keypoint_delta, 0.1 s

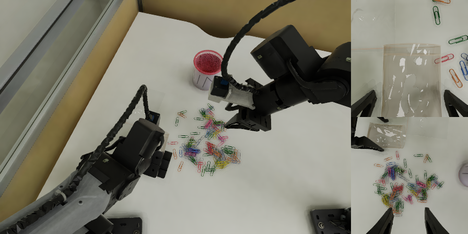R 140 449 222, -49 87 7, 17 1 99, 45. L -61 567 171, 14 87 47, 95 2 -31, 93. Camera 592, 2 90 44, 100 -2 0

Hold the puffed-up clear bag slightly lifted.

R500500500501500504499500496 L501508501503499498504501501
